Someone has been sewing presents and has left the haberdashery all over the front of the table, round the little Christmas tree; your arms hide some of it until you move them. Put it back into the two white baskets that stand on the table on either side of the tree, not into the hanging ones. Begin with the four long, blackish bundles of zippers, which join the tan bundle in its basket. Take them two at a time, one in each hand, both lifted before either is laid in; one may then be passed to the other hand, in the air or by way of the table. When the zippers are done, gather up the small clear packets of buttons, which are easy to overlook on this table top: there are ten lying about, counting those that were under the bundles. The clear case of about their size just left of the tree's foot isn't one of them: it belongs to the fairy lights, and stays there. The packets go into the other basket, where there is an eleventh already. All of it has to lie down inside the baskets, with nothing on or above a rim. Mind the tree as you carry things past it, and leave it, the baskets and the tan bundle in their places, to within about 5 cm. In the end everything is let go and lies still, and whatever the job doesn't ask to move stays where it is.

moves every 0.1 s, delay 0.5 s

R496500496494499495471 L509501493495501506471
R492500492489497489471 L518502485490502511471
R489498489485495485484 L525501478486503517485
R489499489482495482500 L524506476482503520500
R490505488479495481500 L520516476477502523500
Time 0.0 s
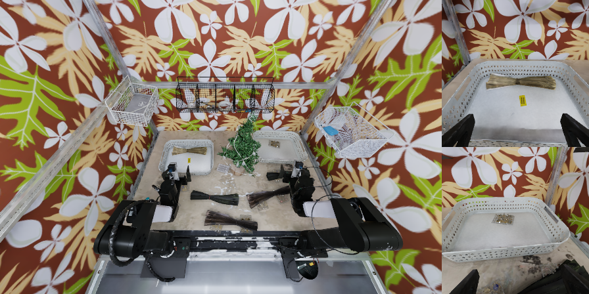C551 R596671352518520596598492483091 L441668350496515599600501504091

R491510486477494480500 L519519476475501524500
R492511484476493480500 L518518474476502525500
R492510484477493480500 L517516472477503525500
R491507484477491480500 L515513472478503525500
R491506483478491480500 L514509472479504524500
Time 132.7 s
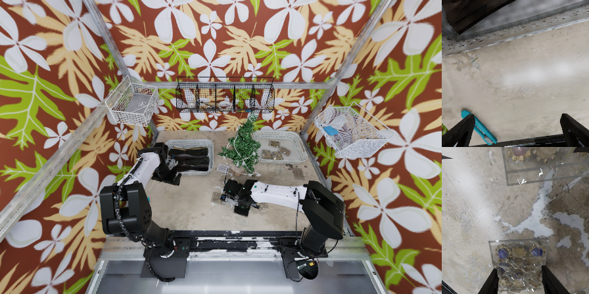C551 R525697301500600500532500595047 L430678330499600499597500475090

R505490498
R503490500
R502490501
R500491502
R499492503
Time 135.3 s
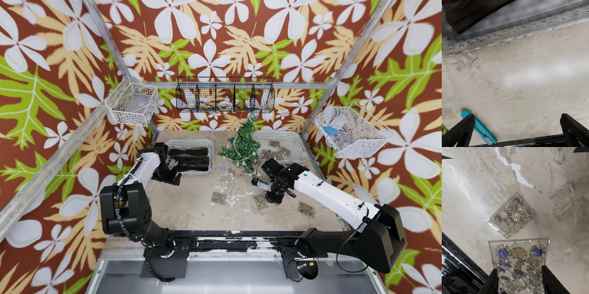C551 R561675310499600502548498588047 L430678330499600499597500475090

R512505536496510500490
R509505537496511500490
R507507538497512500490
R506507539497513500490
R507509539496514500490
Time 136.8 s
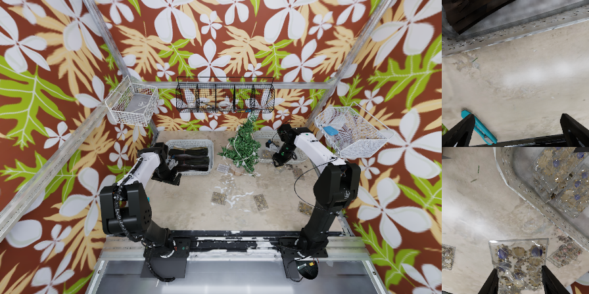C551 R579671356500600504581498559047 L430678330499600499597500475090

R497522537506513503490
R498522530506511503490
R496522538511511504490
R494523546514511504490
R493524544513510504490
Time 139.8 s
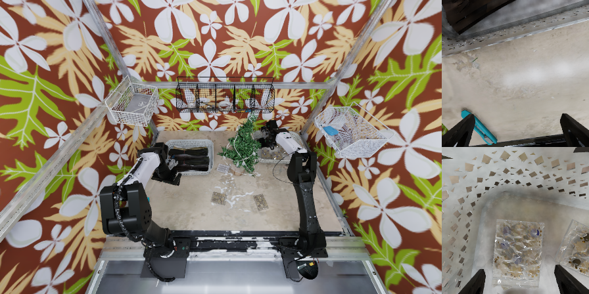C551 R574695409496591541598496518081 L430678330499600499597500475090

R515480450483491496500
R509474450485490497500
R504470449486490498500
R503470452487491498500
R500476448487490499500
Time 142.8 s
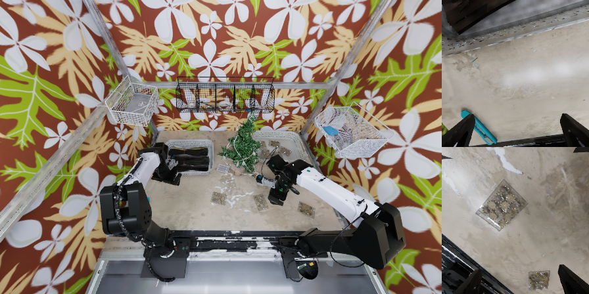C551 R564676310501600499549500587085 L430678330499600499597500475090

R458500502501498501500
R458500503500499501500
R458499504500498500500
R460499505500498500500
R461499507
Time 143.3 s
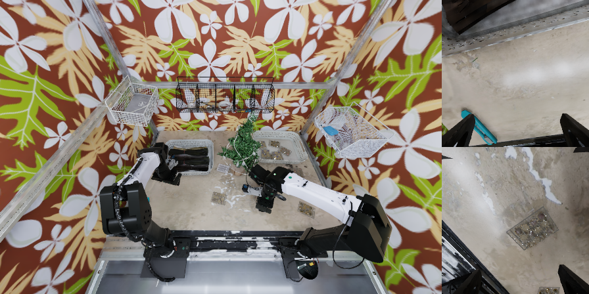C551 R548679304502600498538501592085 L430678330499600499597500475090

R463499508500498500500
R464499510499498499500
R465499509499497499500
R464499508499497498500
R468499505498497497500
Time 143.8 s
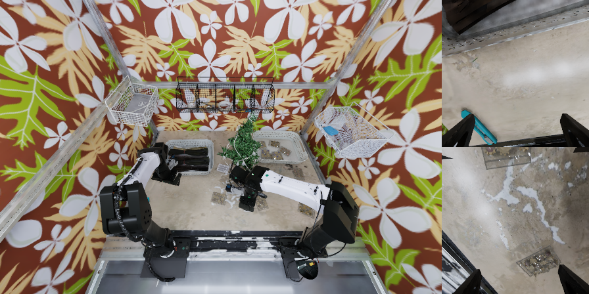C551 R529681307501600499534500594085 L430678330499600499597500475090

R482498501498498497500
R488499499498498496500
R492498498497499496500
R487498500498499496500
R489499499498499496500
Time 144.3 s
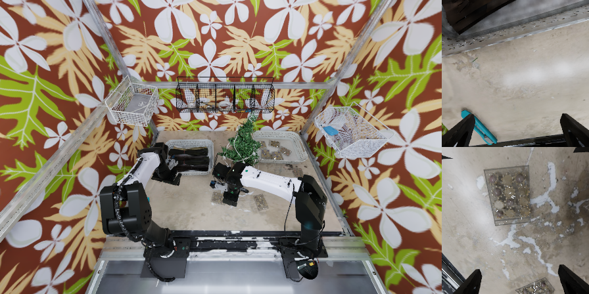C551 R510683313498600501530499595085 L430678330499600499597500475090

R494499497498499496500
R498499496498499496500
R500498497498499496500
R499498497498499496500
R502499497498499496500
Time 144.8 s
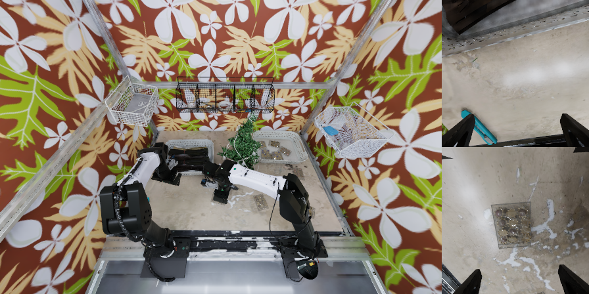C551 R499683316497600501528499596085 L430678330499600499597500475090

R502499496498499496500
R502499496498499496500
R501498496498499497500
R503499496498499497500
R506499495498499496500
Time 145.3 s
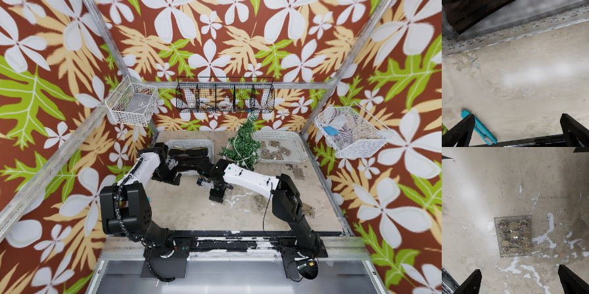C551 R495684317497600501527500596085 L430678330499600499597500475090

R506498495498499496500
R506498495498499497500
R506498495498499497500
R506499496
R504499497
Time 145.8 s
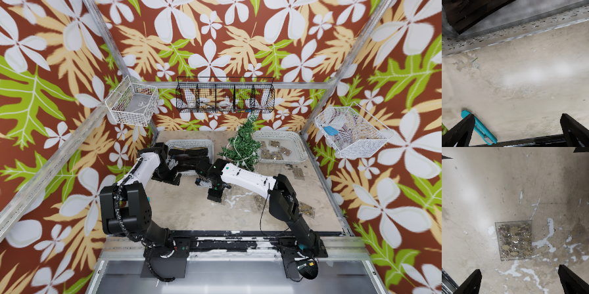C551 R493684318498600501527500596085 L430678330499600499597500475090

R502499498
hold
hold
hold
hold
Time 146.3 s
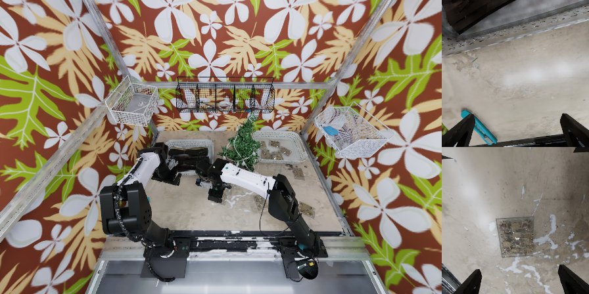C551 R495684317500600499527501596085 L430678330499600499597500475090

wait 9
R501510499501498500500
R502521497501496500500
R504531495500496500500
R502532497501496501500
R498526501502497503500
R495521503502498504500
R495516503502499503500
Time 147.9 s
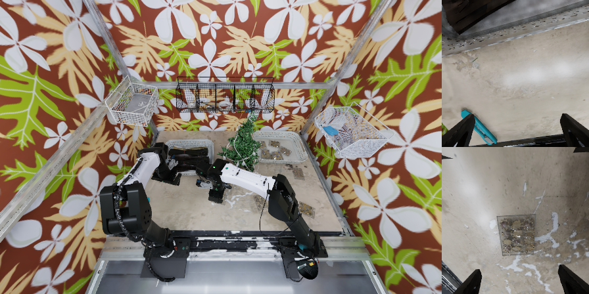C551 R495685316502600499526501597085 L430678330499600499597500475090

R497515502
R500515500
R502517499
R503519498
R503520498
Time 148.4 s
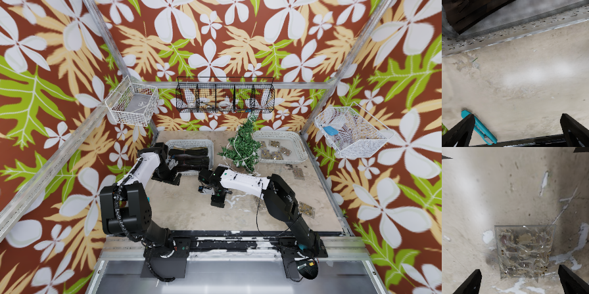C551 R497697314503600498522501598085 L430678330499600499597500475090

R504518498499500498460
R504517498499500498460
R505517496498500498468
R506517496498500497483
R506517496498500497483
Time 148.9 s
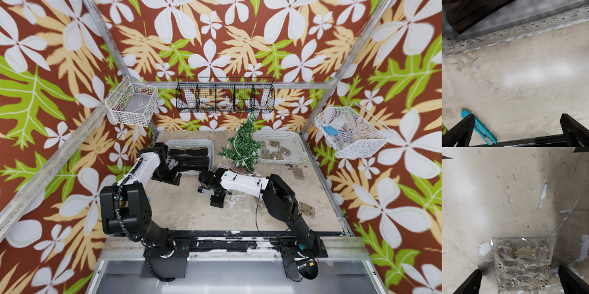C551 R495699315500600500522500598085 L430678330499600499597500476090

R506517496498500497483
R506505496498500497490
R506493496498500497490
R513477502498500497490
R518461508
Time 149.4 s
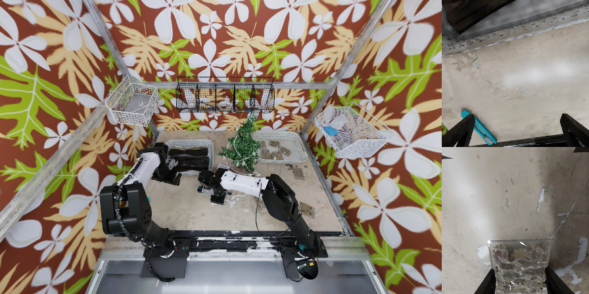C551 R495699316499600501521499598052 L430678330499600499597500476090

R524453517
R529449524
R524457520
R516468511
R507478502
R503483499
R502484500
R501483500
